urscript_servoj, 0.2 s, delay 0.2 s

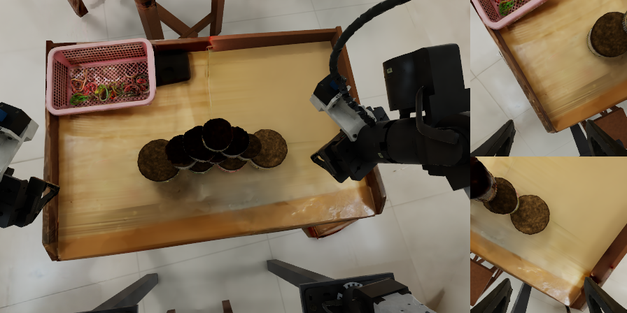R joints 8 79 72 -65 -8 -26, 289 -205 186, 28 19 -94, 58 -82 1, 75. L joints 11 75 66 -66 12 35, 267 288 173, 29 -15 -94, -43 -90 1, 75. Camera 159 21 636, 26 -12 -96, -10 -99 10
servoj([0.1333, 1.3855, 1.2635, -1.1381, -0.1474, -0.4616]) # right
rq_move(51) # right
servoj([0.1974, 1.3095, 1.1604, -1.1574, 0.2063, 0.6185]) # left
rq_move(50) # left

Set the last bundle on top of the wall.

servoj([-0.0525, 1.3203, 1.1905, -1.1510, -0.1827, -0.5513]) # right
rq_move(49) # right
rq_move(47) # left
